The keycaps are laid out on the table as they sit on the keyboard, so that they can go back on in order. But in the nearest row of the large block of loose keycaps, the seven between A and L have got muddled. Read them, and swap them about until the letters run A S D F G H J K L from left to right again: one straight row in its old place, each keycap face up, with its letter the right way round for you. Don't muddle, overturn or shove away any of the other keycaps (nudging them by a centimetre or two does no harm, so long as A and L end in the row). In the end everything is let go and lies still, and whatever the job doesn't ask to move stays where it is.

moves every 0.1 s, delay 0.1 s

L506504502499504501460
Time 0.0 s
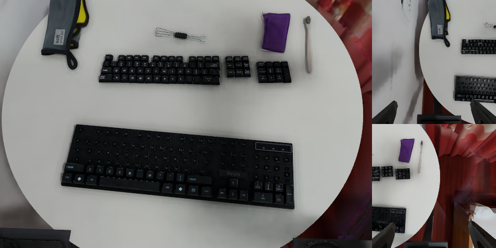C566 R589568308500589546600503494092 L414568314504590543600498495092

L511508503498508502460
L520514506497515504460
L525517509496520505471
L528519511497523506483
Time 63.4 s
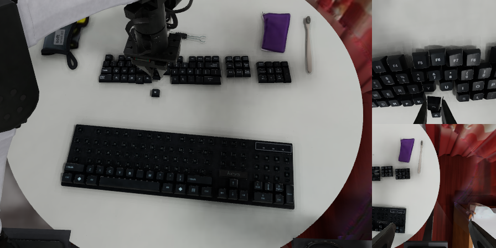C566 R589568308500589546600503494092 L484635337498600499598501479016

L509466506507521496500
L508467505507522496500
L509467505507524496500
L509467505506524497500
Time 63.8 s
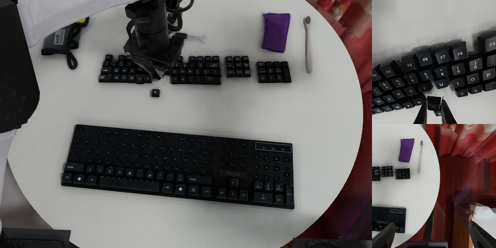C566 R589568308500589546600503494092 L485634337499600499592501461016

L508467505506525497500
L509468506506526496500
L508472505506527497500
L508472505506527497500
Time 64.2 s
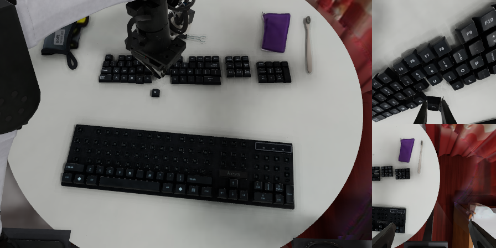C566 R589568308500589546600503494092 L486633336499600500580501441016

L508473504505527497500
L508473504505527497500
L508474505505527497500
L509475504505527497500
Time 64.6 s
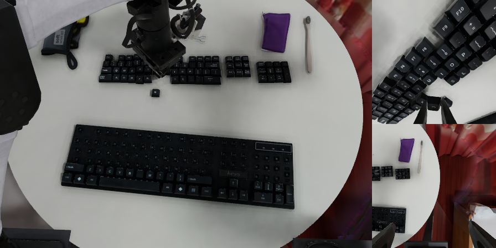C566 R589568308500589546600503494092 L486632336499600500566501425016

L509476504504526497500
L508477503504526498500
L508479504504525498500
L507482503504525498500
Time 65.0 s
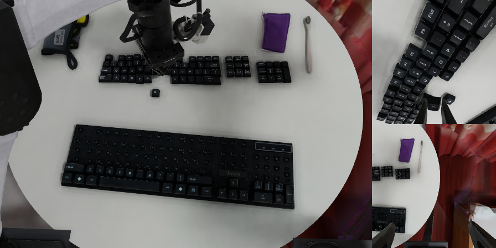C566 R589568308500589546600503494092 L487630336499600500543501410016

L507483503503524498500
L506484503503523499500
L507484503503521498500
L507486503502520499500
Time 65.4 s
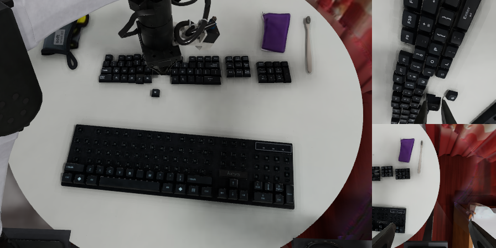C566 R589568308500589546600503494092 L487630336499600501522501402016

L506487502502519499500
L506488503502518499500
L505491502501516499500
L506491502501515499500
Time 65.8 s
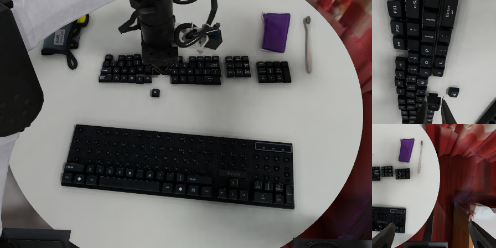C566 R589568308500589546600503494092 L488629336499600501505501400016

L505496502501510499500
L505499501500507499500
L504499500500504499500
L503501500
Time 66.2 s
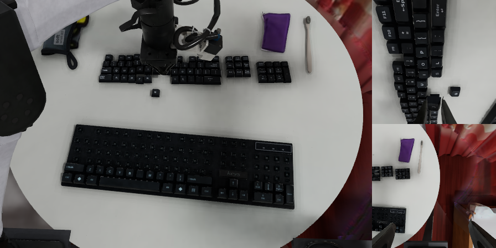C566 R589568308500589546600503494092 L488629336498600500496500400016

L503502500499502500500
L503502499
L503503499
L503500500
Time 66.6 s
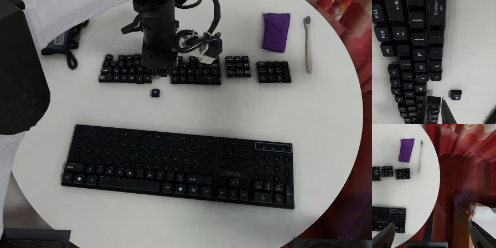C566 R589568308500589546600503494092 L488632336497600499496499400016

L503499500
L503500500
L502501499
L502500498
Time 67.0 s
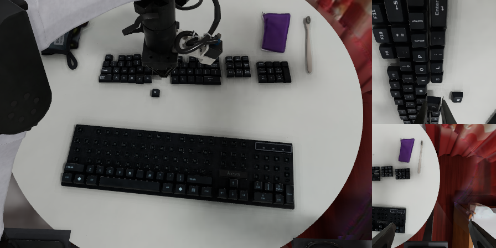C566 R589568308500589546600503494092 L488632336497600499495499400016

L502499498
L502498499
L503498499
L502498499
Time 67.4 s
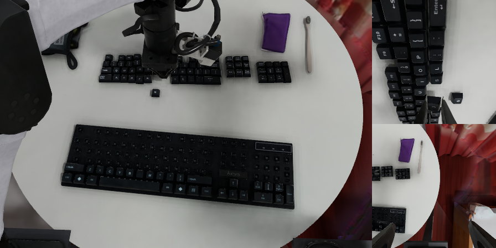C566 R589568308500589546600503494092 L488633336497600499495499400016

L502498499
L501498500
L501498500
L501498500
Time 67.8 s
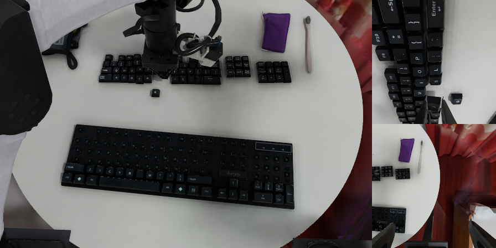C566 R589568308500589546600503494092 L488633336497600499494499400016

hold
L501498500
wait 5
L501495501
L502491501501500499500
L502485502503500498500
L503479503504500497500
L503483501503500498500
L503486500502500498500
L503489499501500499500
L503490500
L503491501
L502493501501499499500
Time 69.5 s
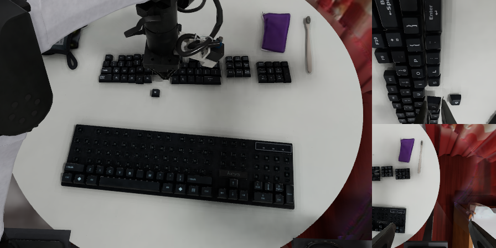C566 R589568308500589546600503494092 L489633335497600499494498400016

L501495501
L501496501
L501496500
L501497500
L501497500
L501497500
L500497500
L500497500
L500497500
L500497500
L500497501
L500497501
L500497500
L500497501
L500497501
L500498501
L500498501
L500498501
L500498500
L500500500
L500502500
L500503500
L500503500
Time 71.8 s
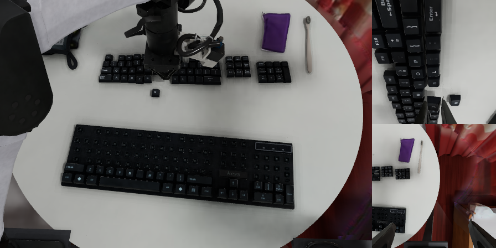C566 R589568308500589546600503494092 L489633335498600499494499400016

L499503499
L499503499
L499503499
L499503499
L499502499
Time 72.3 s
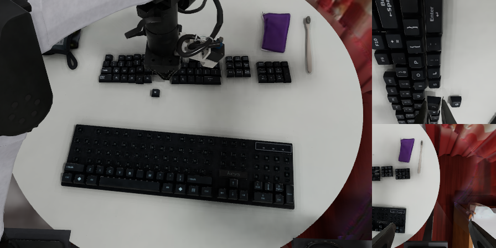C566 R589568308500589546600503494092 L489633335498600499494499400016

L500501499
L500503500
L500504500
L500506500
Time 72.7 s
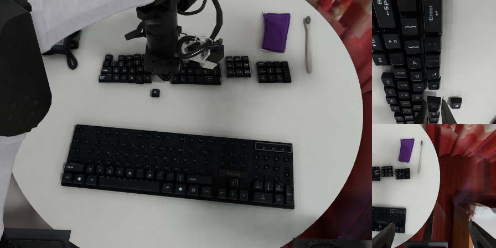C566 R589568308500589546600503494092 L489634335498600499494499400016

L500507500
L500508500
L500509499
L499508499
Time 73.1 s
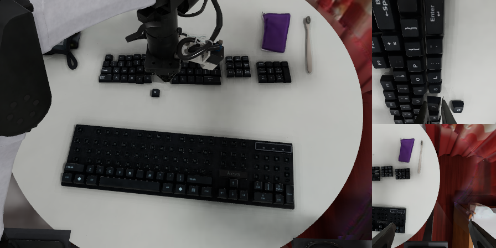C566 R589568308500589546600503494092 L489636336498600500494499400016

L499506499
L499505499
L500504499
L500504500
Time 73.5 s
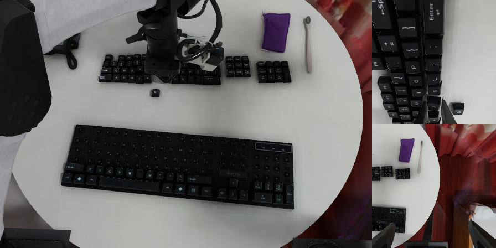C566 R589568308500589546600503494092 L489636335498600499494499400016

L500504500
L500504500
L500504500
L500504500
L500504500
L500504500
L500504500
L500504500
L500505500
L500506500
L500507500
L499508499
L499508498
L498508497
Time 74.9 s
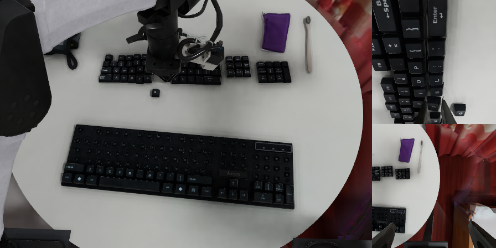C566 R589568308500589546600503494092 L490636336499600501494500400016

L498508497
L497508497
L497508497498500502500
L498507497
L498507497
L498506497
L498506497
L498506497
L498506497
L498506497
L498506497
L498506498
L498505498
L498505498
L498505498
L498505498
hold
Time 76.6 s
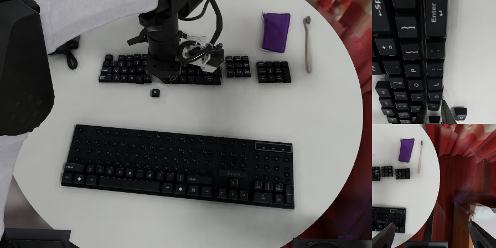C566 R589568308500589546600503494092 L490638336498600500494499400016

hold
L499500499500500500514
L499501499500500500508
hold
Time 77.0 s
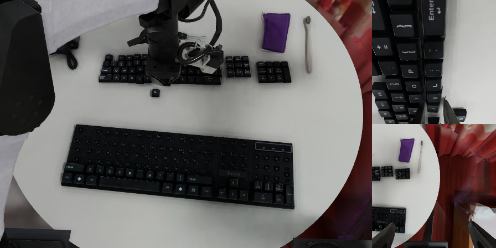C566 R589568308500589546600503494092 L489639335498600499494498400024

L501495501
L501495502
L501495502
L501495502
L502491503
L503488504503500498500
L505483506504500497500
L505478507505500496500
L506472508506500495500
L506466509508500494500
L503464509508500494500
L499461509509500493500
L491459508508500494500
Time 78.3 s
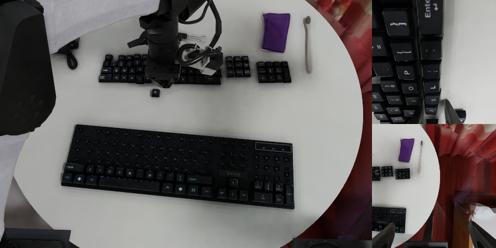C566 R589568308500589546600503494092 L489639335497600498494498400025

L486456510509501494500
L480454513510501493500
L473453516510501493500
L471454517511501493500
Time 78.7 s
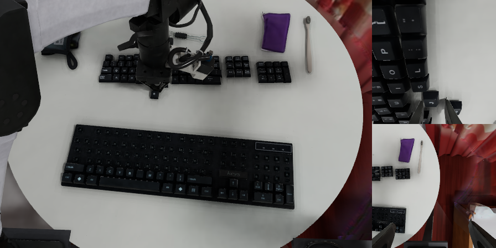C566 R589568308500589546600503494092 L483638332495600495495495400025

L472456516511502493500
L482459514510502494500
L485461514510503494500
L486463514509502495500
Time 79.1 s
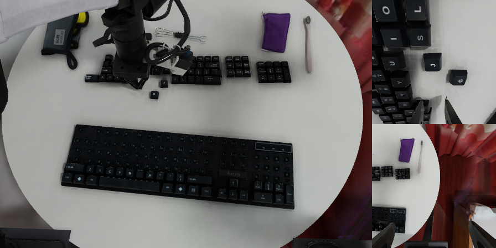C566 R589568308500589546600503494092 L473636333496600495496495400025

L489463514510502495500
L494466514509502495500
L499470512508502495500
L500470513509502495500
